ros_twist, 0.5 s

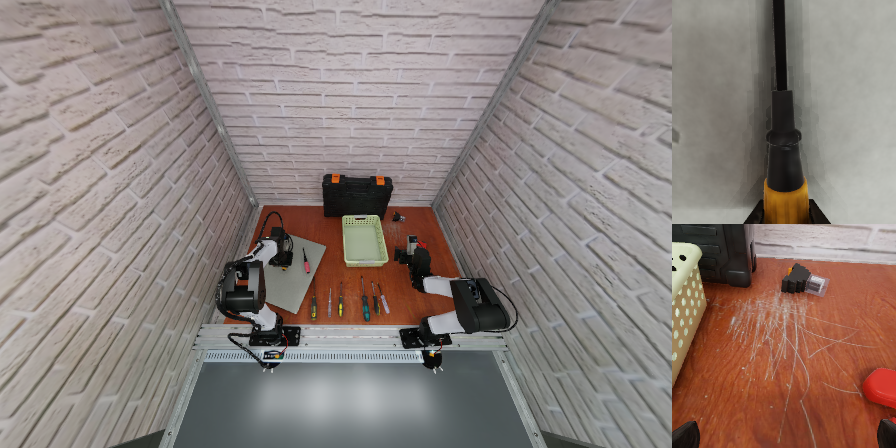R 375 -287 84, 92 -3 -40, 0 -100 7, 91. L 304 313 37, 15 -1 -99, -5 -100 0, 22. Camera -122 65 892, 62 0 -78, 0 -100 1

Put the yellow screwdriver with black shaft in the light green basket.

right_twist: {linear: {x: 0.000, y: 0.000, z: 0.000}, angular: {x: 0.00, y: 0.00, z: 0.00}}
right_gripper: {position: 0.091}
left_twist: {linear: {x: 0.033, y: -0.131, z: 0.110}, angular: {x: -0.06, y: -0.04, z: 0.03}}
left_gripper: {position: 0.016}
